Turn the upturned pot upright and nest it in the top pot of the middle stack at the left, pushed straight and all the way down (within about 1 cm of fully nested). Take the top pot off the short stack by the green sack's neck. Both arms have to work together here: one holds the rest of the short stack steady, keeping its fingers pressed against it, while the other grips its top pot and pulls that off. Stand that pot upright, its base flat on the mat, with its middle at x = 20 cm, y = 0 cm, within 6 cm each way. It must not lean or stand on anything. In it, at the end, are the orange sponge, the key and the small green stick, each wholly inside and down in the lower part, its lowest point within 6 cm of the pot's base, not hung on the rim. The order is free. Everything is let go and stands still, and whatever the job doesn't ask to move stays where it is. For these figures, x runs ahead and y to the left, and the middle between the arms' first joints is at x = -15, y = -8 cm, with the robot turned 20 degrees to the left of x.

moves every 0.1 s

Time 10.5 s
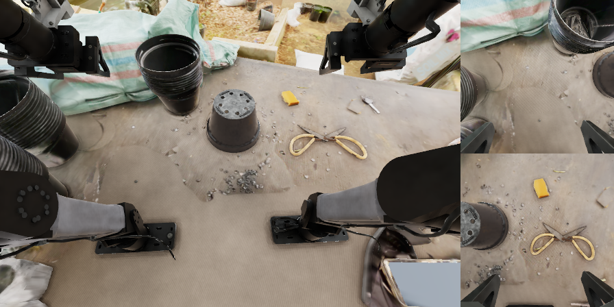C559 R562567345498589545600500504092 L422566338496588547600500507092

R497504502500500502500 L506504502501498497460
R494507505500500504500 L512508504503496494460
R488513509500500508500 L523515507506491488471
R484516514501501511500 L533515509510488484491
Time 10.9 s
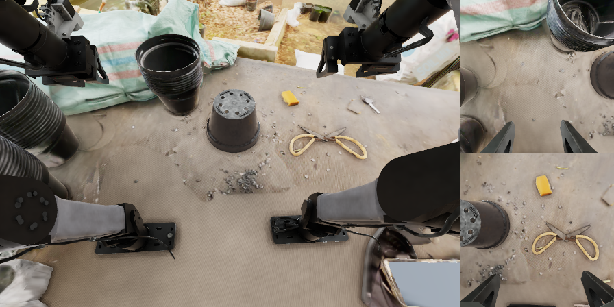C559 R560570346495590543600504504092 L426572338499589545599495512047

R481519517501502513500 L539513511514485481495
R478519520502502514500 L540511513516484479500
R483511517503501511500 L528502514514487483500
R483511517503501511500 L527502515514486482500
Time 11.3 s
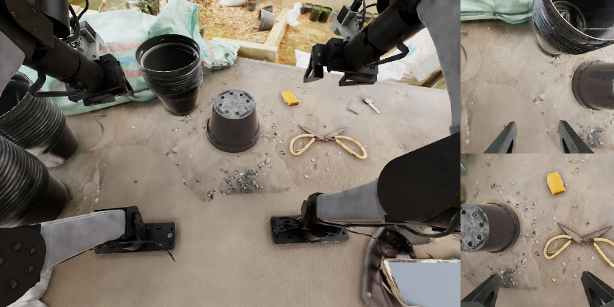C559 R556577349486589543599514503092 L436580339506586551595480523045

R481512518503502512500 L530505516515486480500
R478518519502502514500 L537514512515485478500
R476519520502501515500 L537513513516484476500
R476518521502502515500 L535508517517483475500
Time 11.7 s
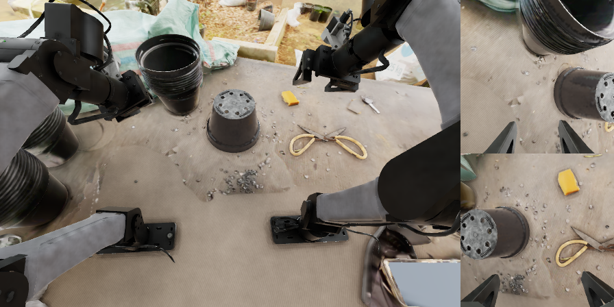C559 R551583353477588543597525501092 L447590339515580558586461532045

R476517521502501516500 L533507519517482475500
R476516521502501516500 L531505520517482475500
R476517521502501516500 L530504521518481475500
R475517520502501516500 L528502521518481475500
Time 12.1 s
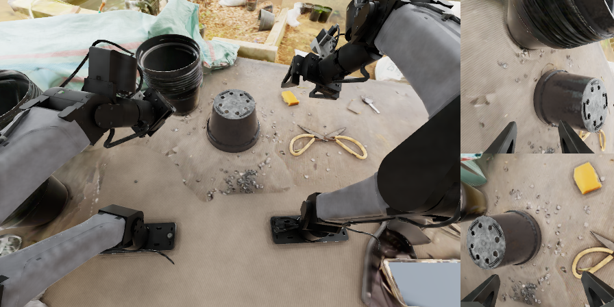C559 R545591357466584542593537500092 L459599340523572566571441539045

R474516520502501516500 L528499521518481474500
R475516520503502516500 L526496521518481473500
R475515521503501516500 L526494520518481472500
R476515520502501516500 L526492518518481471500
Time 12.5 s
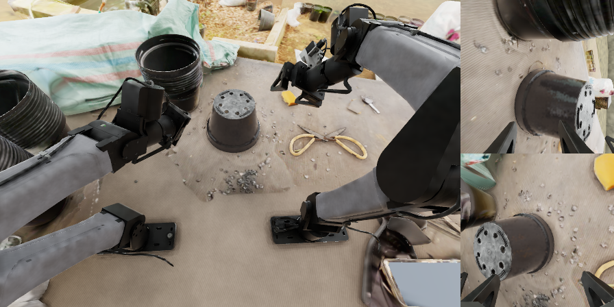C559 R540598360458580542588548498092 L467607342526563574554427542045

R476514521502501516500 L526492517517481471500
R475514520502501517500 L525493515516481471500
R476513518502500516500 L522492514515482472500
R481508515503500513500 L514486513514485476500
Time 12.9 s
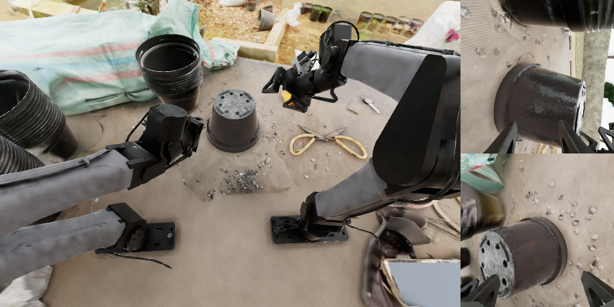C559 R534605365447574542580560496092 L477613343528550582529414542045

R483504513503500511500 L510483512513486478500
R484503512503500510500 L508483510512487480500
R485504511502499510500 L510488506510489482500
R486505508501499509500 L507491504509490485500
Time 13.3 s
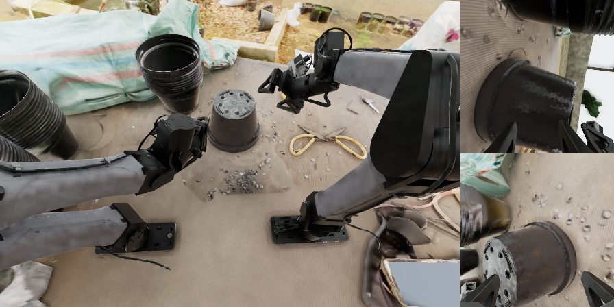C559 R531608368442569544575566496092 L481614344528540587513409538045

R488504507501499508500 L504489505508491487500
R489502506501499507500 L503489504508492488500
R489503505500499507500 L504490504507492489500
R489504505500499506500 L504494502506493489500
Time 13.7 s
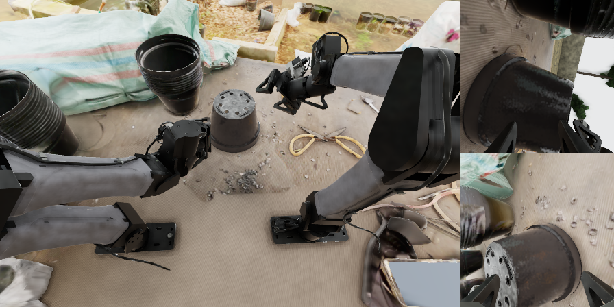C559 R529609369440566545572569496092 L483614344526535590503407536045

R489504504500499506500 L503494502506493490500
R490502503500499505500 L500493502505494492500
R492500502500499504500 L499491502505495494500
R493499501500499503500 L498490502505496496500
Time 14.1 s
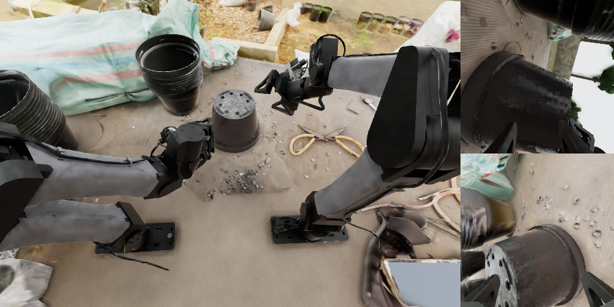C559 R528610370439565545571570496092 L484614344525532591497406534045

R494500500500499503500 L498492502504497497500
R494500500500499503500 L498495501503498498500
R494500500500498503500 L498496501502498498500
R495500500 L498497500
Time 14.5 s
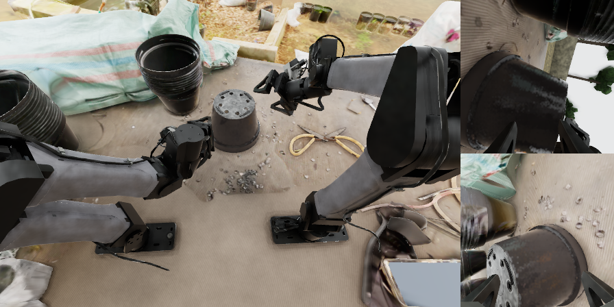C559 R527610370437564545570571496092 L484613344524530592495405532045

R497500500 L499497500
hold
hold
hold
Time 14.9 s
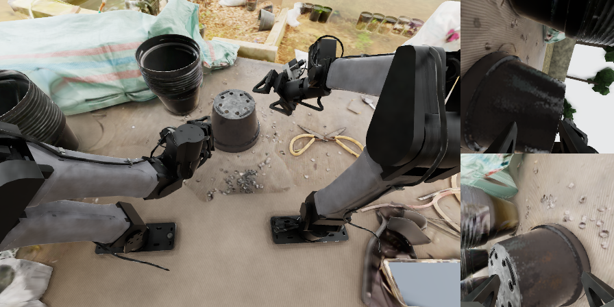C559 R526610370436563544569572497092 L483612344524529593494405531045

hold
hold
R492503506
R484505512
R487516510498502498500
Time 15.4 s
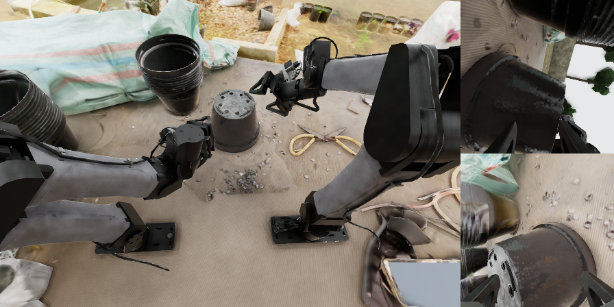C559 R522612370434563541568573497092 L483613344524529593494405531045

R497523507497504497500
R513527500495507493500
R521532491491508491500
R524533487489508490500
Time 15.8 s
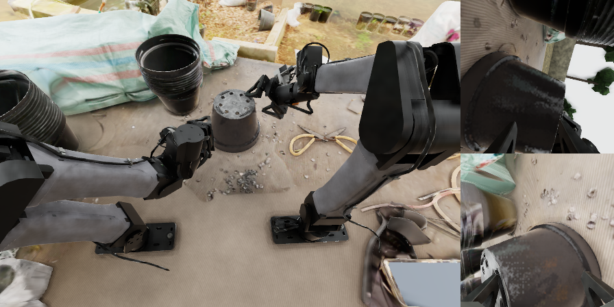C559 R521616371434563541568573496092 L483612344524529593494405531045

R525538482486508489500
R526538482484510491500
R527536484483511492500
R529536485481512493500
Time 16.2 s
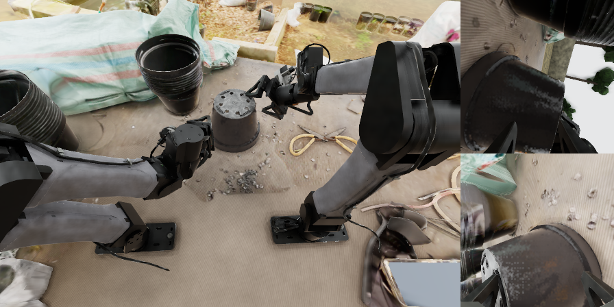C559 R521616371434562542567574496092 L483612344524529593494405531045

R530537486480513494500
R529537486479514495500
R529537487478514495500
R531538489476515496500
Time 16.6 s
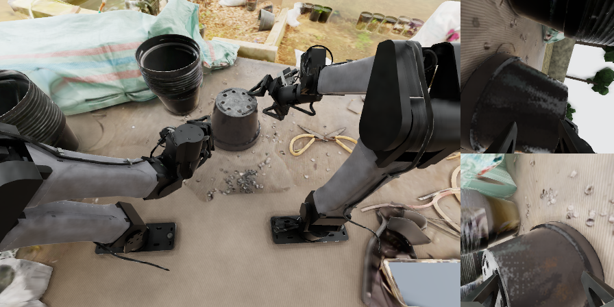C559 R522616371431560541561578489092 L483612344524529593494405531045

R532538490475516498500
R534539492473518498500
R534540492472519499500
R533541493471518499500
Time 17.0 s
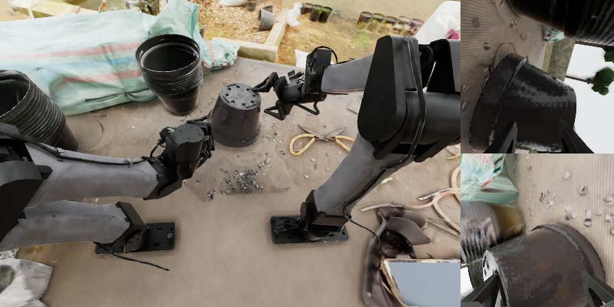C559 R525616374427555541551583479092 L483612344524529593494405531045

R531542492471518499500
R529542493472517499500
R526542491473516498500
R524542492474514497500
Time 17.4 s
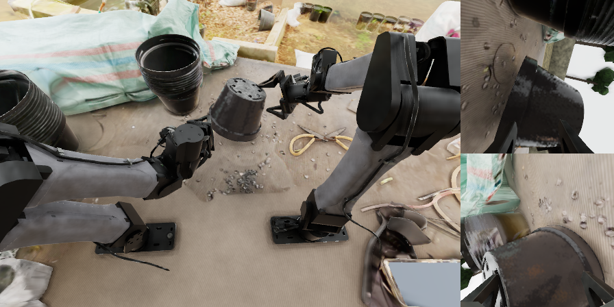C559 R529616376425552541541585468092 L483612344524529593494405531045

R521541490476512495500
R520541491477512495500
R519541491477512496500
R519541491478512496500
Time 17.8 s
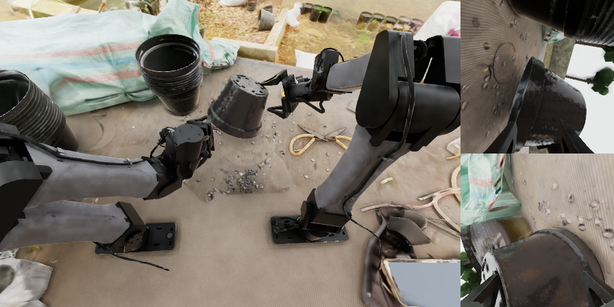C559 R530616378424550542535585462092 L483612344524529593494405531045

R518541490479510495500
R516540488480509493500
R514540487481507492500
R513539486481507492500
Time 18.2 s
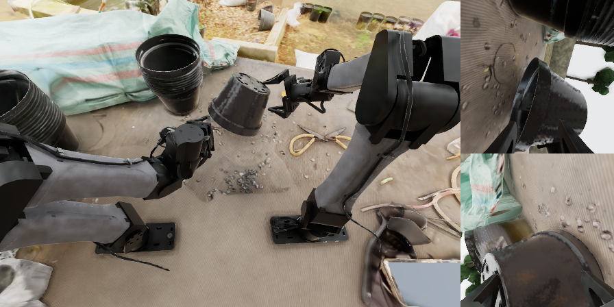C559 R531616379424550543533585459092 L483612344524529593494405531045

R513539486482507492500
R513539485482507491500
R513539485482506491500
R513539485482506491500
R513539485482506491500 L498502507501501498500
R513539485482506491500 L495504513502502495500
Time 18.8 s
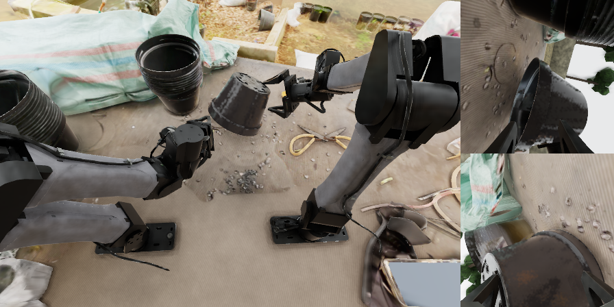C559 R531616379424550543532585459092 L483613345524529593494405531045

R513539485482506491500 L496506522504504491500
R513539485482506491500 L498504528507505488500
R513539485482506491500 L505495523508506488500
R513539485482506491500 L510485521511507486500
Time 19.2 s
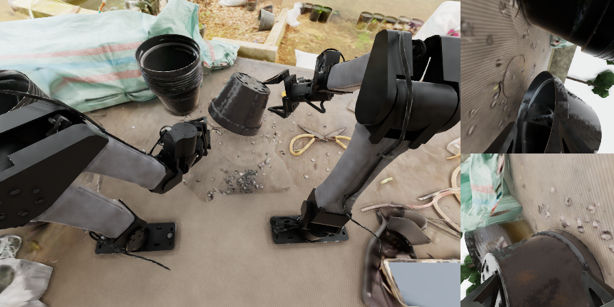C559 R531616379424550543532585459092 L480620351526530592489406533045

R513539485482506491500 L513479520512507486500
R513539485482506491500 L511483521510506487500
R513539485482506491500 L510482520510505488500
R513539485482506491500 L510477517510503489500
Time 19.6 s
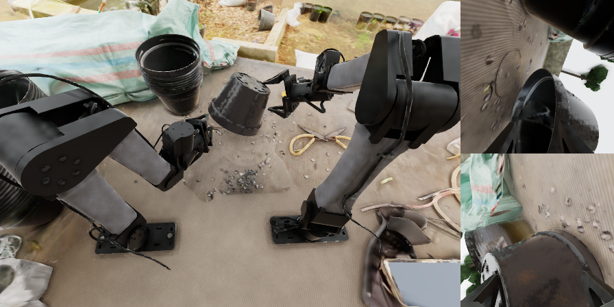C559 R531616379424550543532585459092 L482621354532525591484406531045

R513539485482506491500 L509478516509503490500
R513539485482506491500 L508480516508502491500
R513539485482506491500 L507484517508502491500
R513539485482506491500 L507487517507502492500
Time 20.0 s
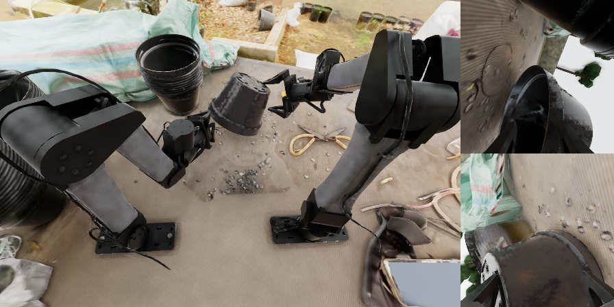C559 R531616379424550543532585459092 L483619357535521591480406529045

R513539485482506491500 L506487516507502492500
R513539485482506491500 L505484514507501493500
R513539485482506491500 L504484511507501494500
R513539485482506491500 L502485509506501495500
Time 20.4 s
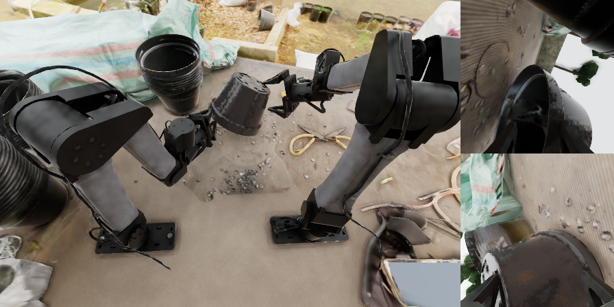C559 R531616379424550543532585459092 L484619359536518591478406528045

R513539485482506491500 L502487509506500495500
R513539485482506491500 L501488509505500495500
R513539485482506491500 L501488509505500496500
R513539485482506491500 L501489507505500496500
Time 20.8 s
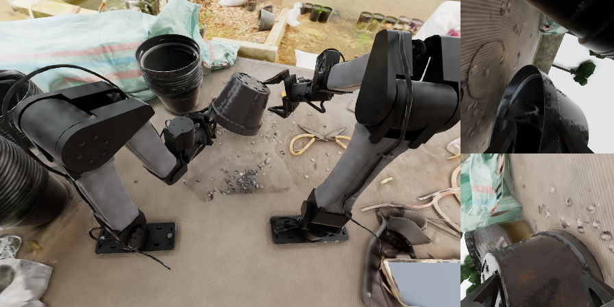C559 R531616379424550543532585459092 L484618360537516592476406526045

R513539484482506491500 L501491504504500497500
R513539485482506491500 L501496501
R513539485482506491500 L500498501
R513539484482506491500 L500499500
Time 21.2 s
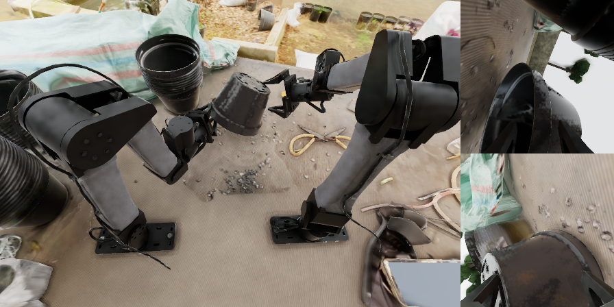C559 R531617379424550543532585459092 L485615361537512592474406523045

R513539484482506491500
R513539485482506491500
R513539484482506491500
R513539484482506491500 L500502500499500501460
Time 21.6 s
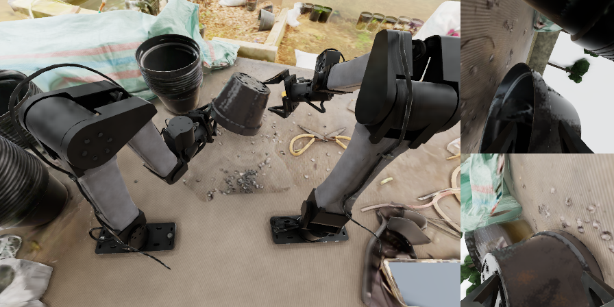C559 R531617379424550543532585459092 L485615361537512592474406522034

R513539485482506491500 L500502500499500501460
R513539484482506491500 L500501500499500501478
R510536484483505492500 L502515495495502504491
R508533483484505493500 L501518494494502505492
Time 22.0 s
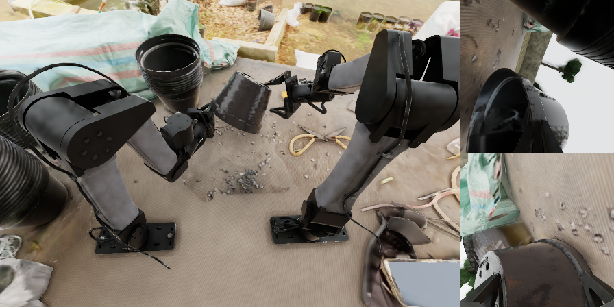C559 R533618379426551544532584457092 L484611363535506593470406517009

R508533484484505493500 L501517494494502505492
R508533484484505493500 L501517494494502505492
R508531484484504493500 L501516494494502505492
R508530485485504493500 L501513494495502504492
R506515490490502496500 L501504495495502504492
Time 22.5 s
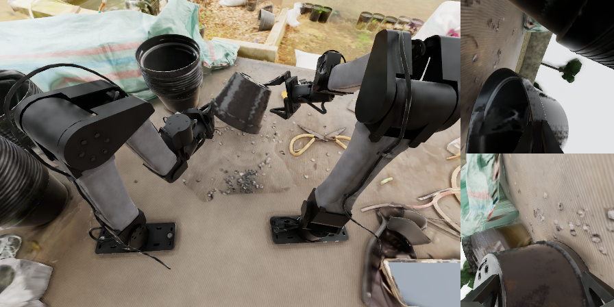C559 R533619379426552544533583456092 L484611362536506593470406518009

R504501496495500498500 L502494496495502504492
R507484499499499500500 L502482497495502504492
R511467503503498501500 L502472498496501503493
R522453501506498501500 L502461501498500503493
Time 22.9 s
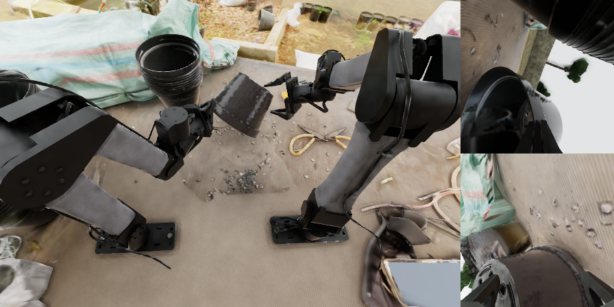C559 R534618379426554541533582453092 L484605360538512592473407523007

R533443497507498502500 L502451505
R532447491505498502500 L501453507500498501495
R523452487504497502500 L499458507
R508462486503496501500 L499466507504497498500
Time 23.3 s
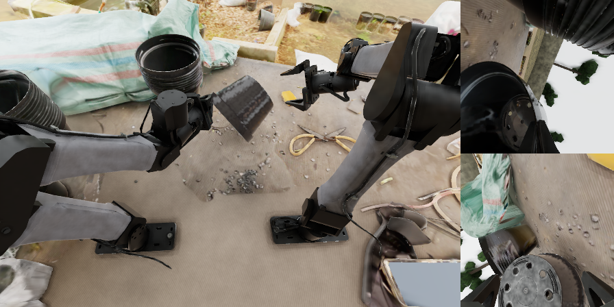C559 R546609380427553544532583454092 L484599359538519590478407529004

R500470488503496501500 L500468508506497497500
R497472491504497501500 L500468508508497496497
R498472495506497501500 L500469508508497495497
R499471497507498501500 L499469508508497495497
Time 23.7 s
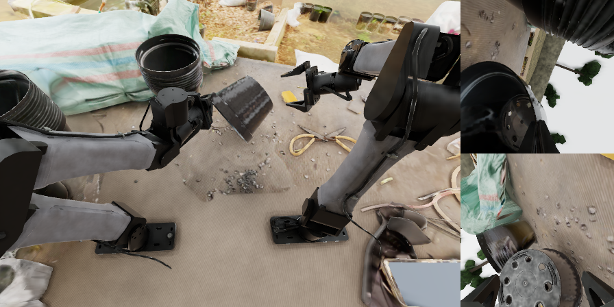C559 R545608377426553541532582453092 L485598359538521590479407531004

R499471498507498501500 L499469508509497495497
R500474499506499500500 L499469508509497495497
R501482500504500500500 L499470507509497495497
R501494500 L499472506508498495497
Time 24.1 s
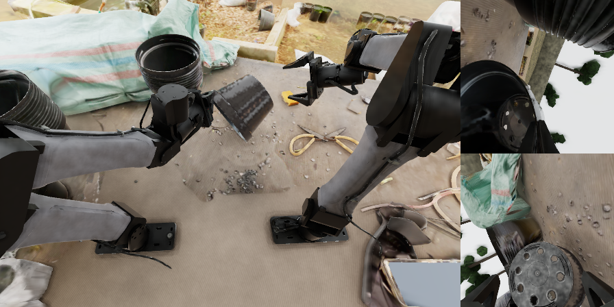C559 R545601377425550543533585459092 L485596360538519590478407529004

R501502499 L498477504507498495497
R501504500 L498483503506498496497
R500504500 L498488503505498497497
R500503500 L498491502504498497497
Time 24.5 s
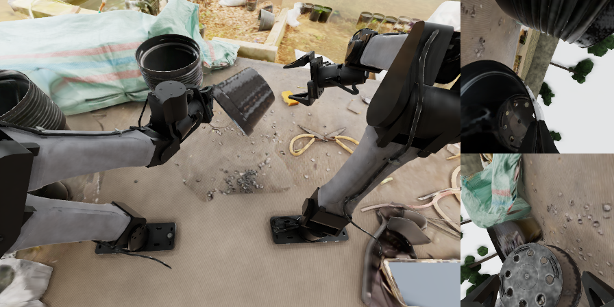C559 R545601377425550543533585458092 L485592361538515591476406526004

R500503500 L499494501502499498497
R500503500 L499498501
R500503500
R500503500
R500503500
R500503500
R500503500
R500503500
R500503499
R500503499 L501502500
R500503499 L501502500
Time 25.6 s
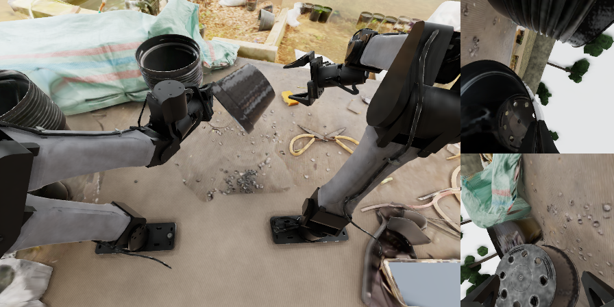C559 R545601377425550543533585458092 L485591361537512592474406523004

R500503499
R500503500 L505491497500502502497
R500503500 L509481494501503503497
R500503500 L511468490502503505497
R500503500 L512463485502504508497
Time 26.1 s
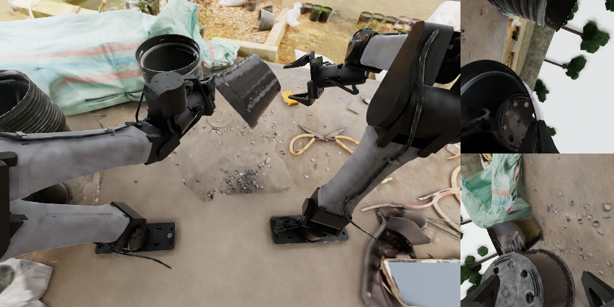C559 R545601377425550543533585458092 L488581360540507591473406519004

R500503499 L510466484501503512498
R500503499 L504486490498501512498
R497503500502499499500 L500492490496499515498
R494502501504498498500 L497493489496499517498
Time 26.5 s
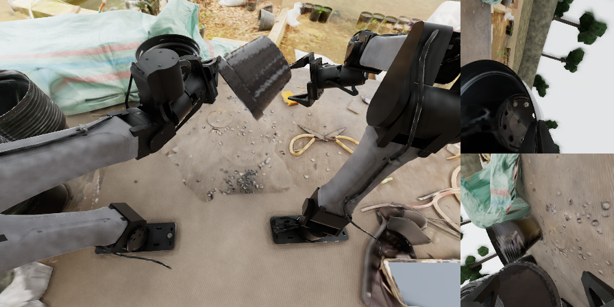C559 R545602376425550542532584457092 L490569356542505590478404516004

R491501502506497497500 L496482486498499518498
R494497505508498496500 L495484488499499515498
R488495507512496494500 L491484489499499517498
R484493508516495492500 L488488489498498519498
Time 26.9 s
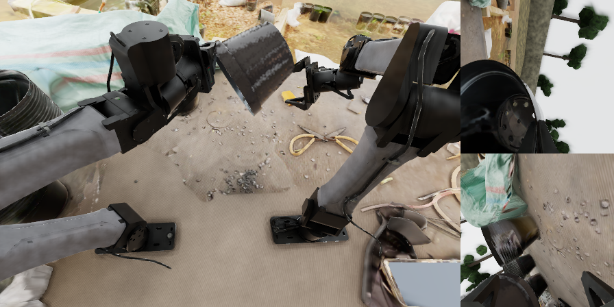C559 R542605376424551541534584458092 L489557353542505590486402512004

R480491508520494490500 L486483487499498522498
R485486508519495491500 L488489489499498518498
R486482510522495490500 L484489489499498520498
R485482512524495490500 L481492490498497523498
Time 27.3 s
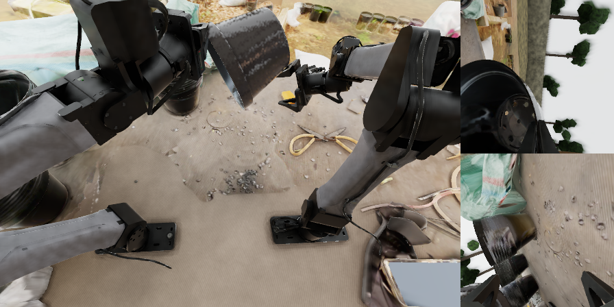C559 R537607376425551542541586468092 L486547350541507591498400508004

R481484510524494489500 L478488489499496524498
R477484511527493488500 L472483488501495526498
R476483513530493487500 L467484490501494528498
R480482513528494488500 L469493494499494526498
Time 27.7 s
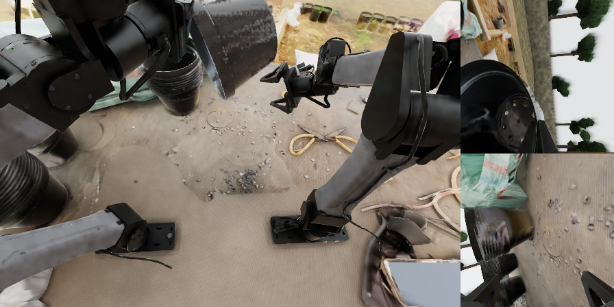C559 R529609375426551543549586483092 L480534346537507593514401502004

R478480514530493488500 L468496495498494528498
R477480515533493487500 L466498494497493530498
R482479514529495489500 L474503496496495526498
R479478514531494489500 L473503497496495527498
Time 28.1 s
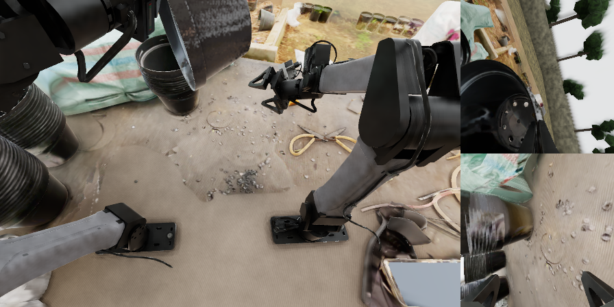C559 R521610376426550545556583500092 L471526344530509595532405499004

R477477515533494488500 L471507499495494530498
R470477513537493487500 L466505501494492533498
R466477512538492487500 L465504502494493534498
R468474514540493488500 L465507504492493535498
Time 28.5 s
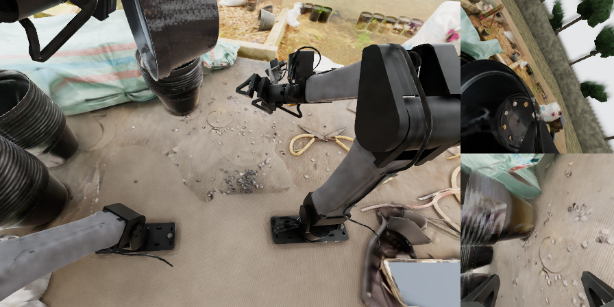C559 R513613375427549547563576518092 L462520343520512597550413500004

R469471516541494489500 L465512506490493536498
R469471516542494489500 L468515507488494535498
R467473515541495489500 L468517508487495535498
R467476514540495490500 L467519509485495534498
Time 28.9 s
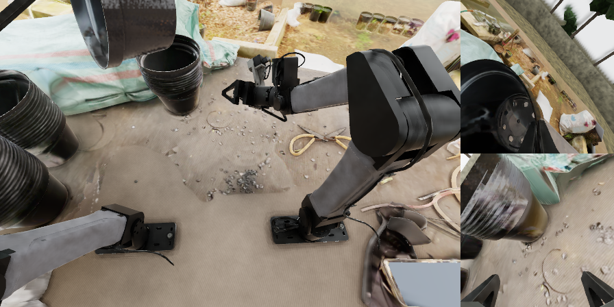C559 R500611375426541553566558547092 L448515345502518598574434511004

R467480512539496490500 L467519509485496533498
R468482511539496490500 L467520510483497532498
R467480510539497491500 L466522511482497531498
R467478510540497492500 L464524512481498530498
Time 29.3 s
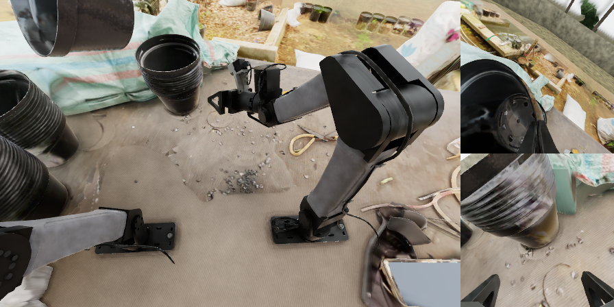C559 R489613374425535556566537566092 L435514348486524596587457523004

R466478509540497492500 L462526513479498529498
R478476510532499495500 L475525509482500521498
R482476509529500497500 L476525509482501519498
R484475509528501498500 L472527509481501519498
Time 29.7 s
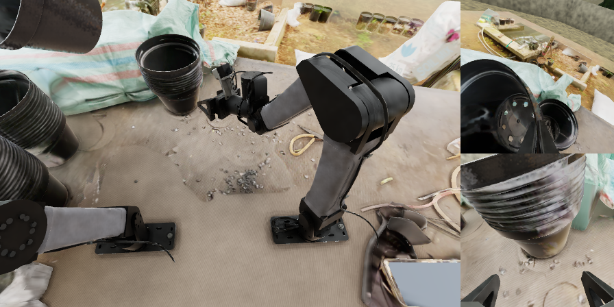C559 R481613374424527558564517575092 L424516351475531592592479532004

R486478508525501499500 L472524508483500517498
R488479506520501499500 L470527510482500516498
R495476507516502501500 L468530509480500515498
R498476508514503502500 L466528509481500514498
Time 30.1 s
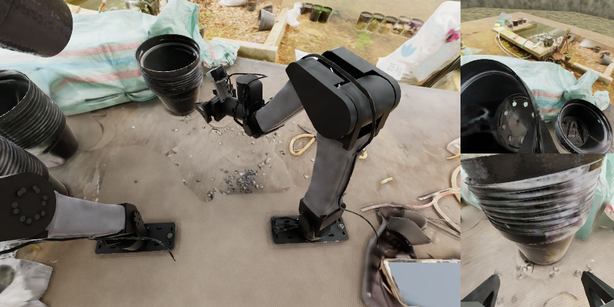C559 R478613374423524560563508577092 L413519353465535587592496539004

R498478507512502502500 L464530508480500513498
R498479506511502502500 L464532507480501512498
R498480506511502502500 L461533506480500512498
R497481505509502503500 L474529505483502508498
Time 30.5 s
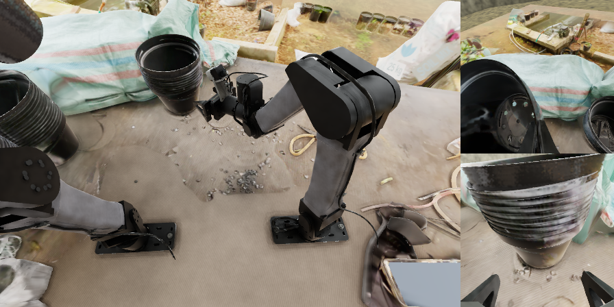C559 R478611375424521561564504577092 L400524355456541580589512543004

R498485504507501502500 L476529504484502507498
R499489503505501502500 L476528503484502506498
R500493503503500501500 L473528501485501505498
R499496502 L475529503485501504498
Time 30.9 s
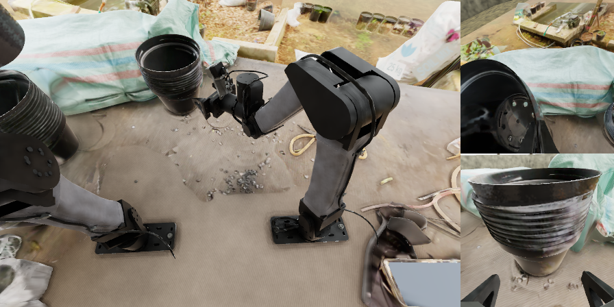C559 R477608375424517563564501577092 L392527355451544575587521544004

L480528503486502503498
L485526503488503502498
L487523502489503501498
L489522502490502500498
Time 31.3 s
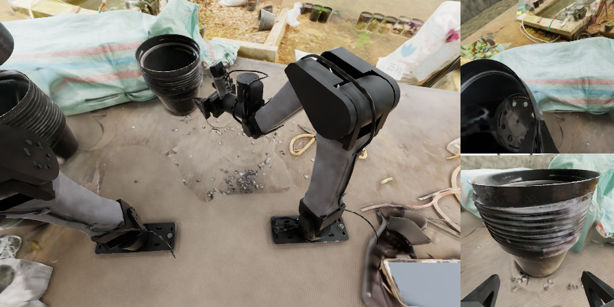C559 R477608375424516563564501577092 L386530355448547572586528543004

L490523503490502499498
L491523503491502499498
L491521502491502499498
L491521502491502499498
